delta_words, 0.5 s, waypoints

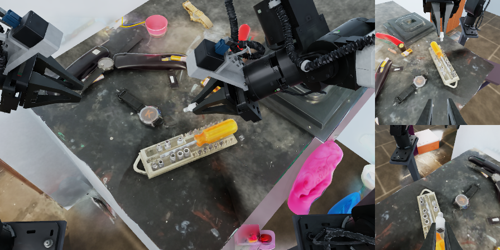R 27 418 277, -82 56 -8, -11 -3 99, 11. L -171 383 281, 86 50 1, 3 -3 -100, 20. Camera 569, 1 87 50, 100 -2 0

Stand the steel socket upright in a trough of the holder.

R left 1 up 39 near 1 tipnear 2 cw 1 tipleft 21 close 11 L right 81 up 11 tipaway 2 ccw 3 tipright 19 open 1
